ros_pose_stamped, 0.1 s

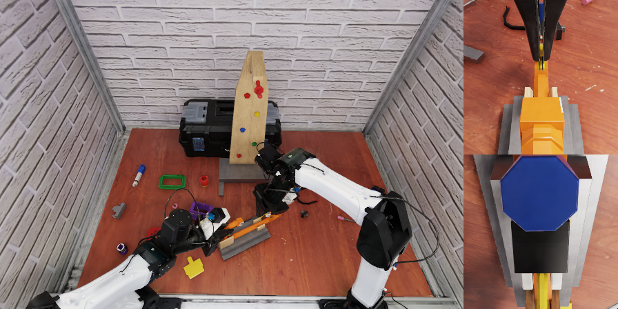R 252 -32 137, -17 33 -93, -89 -45 0, 3. L 200 70 139, 42 -83 -38, -89 -45 0, 16. Camera -116 65 887, 63 -1 -78, 1 -100 1
right_pose: {position: {x: 0.2518, y: -0.0319, z: 0.1370}, orientation: {x: -0.835, y: 0.516, z: 0.164, w: 0.099}}
right_gripper: {position: 0.0027}
left_pose: {position: {x: 0.2001, y: 0.0696, z: 0.1387}, orientation: {x: 0.708, y: -0.433, z: 0.475, w: 0.293}}
left_gripper: {position: 0.0160}

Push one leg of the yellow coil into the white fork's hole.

right_pose: {position: {x: 0.2509, y: -0.0339, z: 0.1369}, orientation: {x: -0.835, y: 0.513, z: 0.171, w: 0.101}}
right_gripper: {position: 0.0000}
left_pose: {position: {x: 0.2001, y: 0.0697, z: 0.1385}, orientation: {x: 0.708, y: -0.433, z: 0.475, w: 0.293}}
left_gripper: {position: 0.0094}
